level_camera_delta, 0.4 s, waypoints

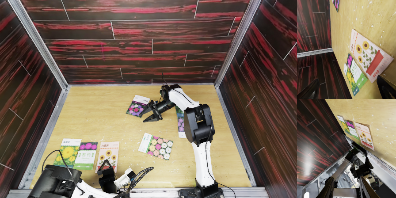R -36 708 455, -88 33 -34, 46 77 -44, 43. L -190 777 218, -24 38 89, 14 92 -36, 94. Camera 883, -1 77 63, 100 1 0

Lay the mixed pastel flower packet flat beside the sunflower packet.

R498504498497500500501 L494473500501499506501
